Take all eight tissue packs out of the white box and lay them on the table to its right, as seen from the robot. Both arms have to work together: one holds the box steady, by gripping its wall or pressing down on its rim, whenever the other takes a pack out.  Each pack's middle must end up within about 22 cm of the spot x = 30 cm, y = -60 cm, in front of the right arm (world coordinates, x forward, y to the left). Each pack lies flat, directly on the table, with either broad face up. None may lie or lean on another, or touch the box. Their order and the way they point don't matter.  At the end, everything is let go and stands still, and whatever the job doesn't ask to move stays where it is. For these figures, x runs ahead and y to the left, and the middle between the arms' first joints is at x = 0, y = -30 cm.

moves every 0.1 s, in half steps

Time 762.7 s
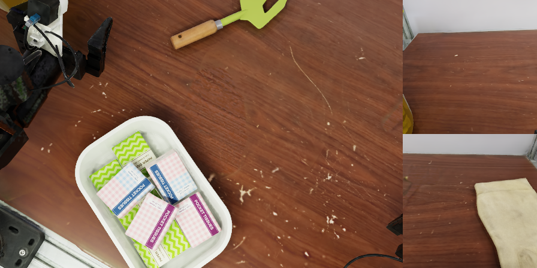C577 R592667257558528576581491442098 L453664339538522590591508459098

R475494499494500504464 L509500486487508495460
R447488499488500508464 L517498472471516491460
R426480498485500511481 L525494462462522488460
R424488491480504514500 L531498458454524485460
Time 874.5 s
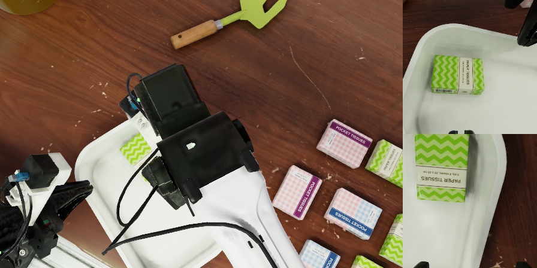C577 R493663277492599510570498571059 L459664270571552548564482425004

R440518512493514502500 L485470535497470480500
R462516505494512500500 L495474513490486481500
R466516504494510500500 L501480498486496486500
R470518501494510500500 L503486493485500490500
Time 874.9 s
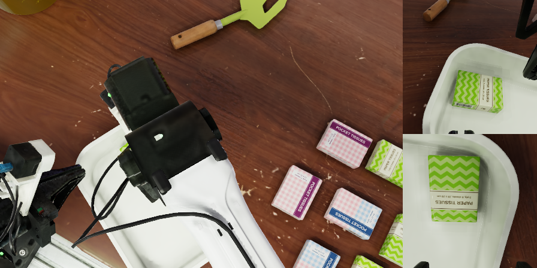C577 R488663279493599510573499568059 L457661275568547557570480432004

R466518504496508500500 L504488491488502493500
R467520503496506500500 L504492489489504496500
R470520501496504500500 L504498489492504499500
R471518504496504500500 L504502491495504502500
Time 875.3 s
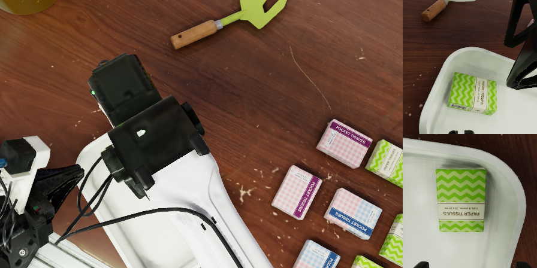C577 R484663280493599510574498567059 L458659274569546555570474433004

R473518505496506500500 L503504493
R473520505496506500500 L502504494
R477520500496504500500 L501504498
R482520497
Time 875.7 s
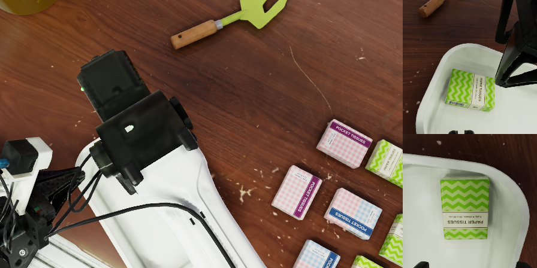C577 R482663281494599510575498566059 L458660273570548554570474433004

R486520497
R488518498
R487520500
R487516500
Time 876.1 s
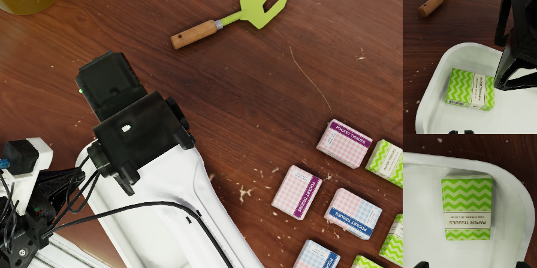C577 R481664280495600508576499565059 L458660273570548554570474433004

R489510500
R493502502
R494498504
R497498503
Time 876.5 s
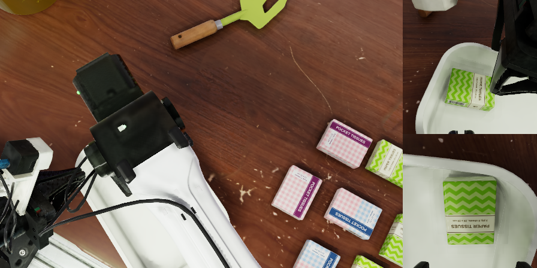C577 R481665280495600508576499565059 L458660273570548554570474433004

R499498504
hold
hold
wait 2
R493524502 L515502478
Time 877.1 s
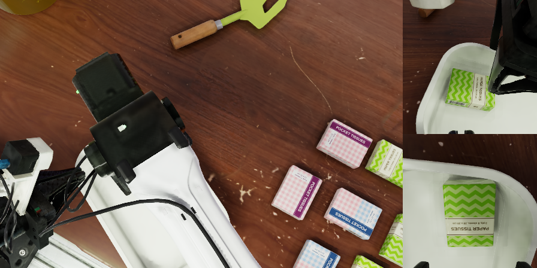C577 R480665281494599509576499565059 L458660273569548554570475433004

R484548503 L531504456499498497500
R483572504 L532524454500496496500
R485584501 L526530471494490487500
R489570500 L514522490490488481500
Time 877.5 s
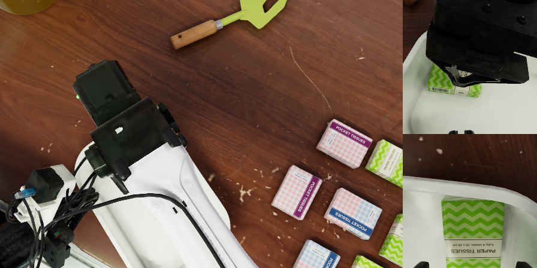C577 R478672282494599509576499565059 L462664267568551553569482430004

R493556502 L504522500492490482500
R493546502 L501522503496492488500
R496544500 L498524506499494491500
R497542497 L496518505500496494500
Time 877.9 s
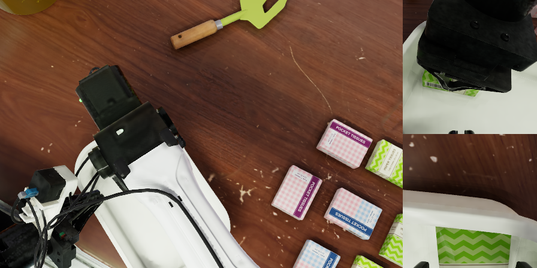C577 R478678283493599510576499565059 L463668266568550554571476433004

R498538495 L495518507500496494500
R498536493 L494518504
R498536493 L493522506
R501536492 L492522505
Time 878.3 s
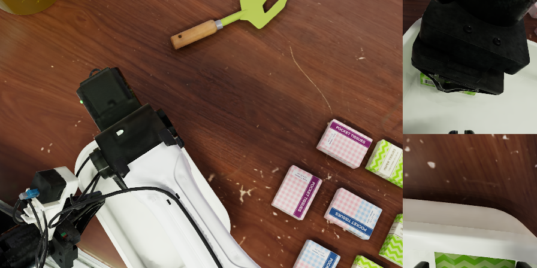C577 R477680283493599511576499565059 L463670266569549554570474434004

R499534487 L492518505
R496530483 L490518505
R497526484 L489520507
R499522487 L487520506
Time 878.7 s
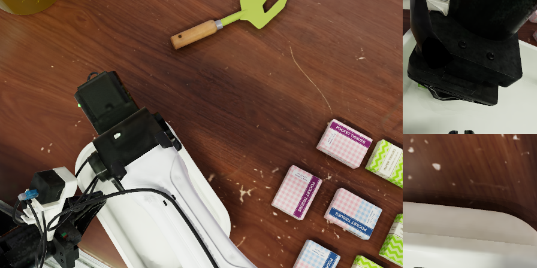C577 R476682283492599510576499565059 L464669266569547555571472435004

R502522488 L487520506
R504522489 L487520506502502507500
R504522489495500496500 L488518504501502509500
R504522489495500496500 L489518502501502509500
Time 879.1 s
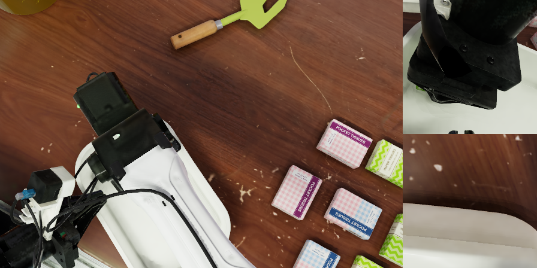C577 R476683282493599510576499565059 L464669266570545555570470435004

R504520489 L489518502503502510500
R503512493 L490516505503502510500
R501504496 L490516505502502511500
L490516503502502511500
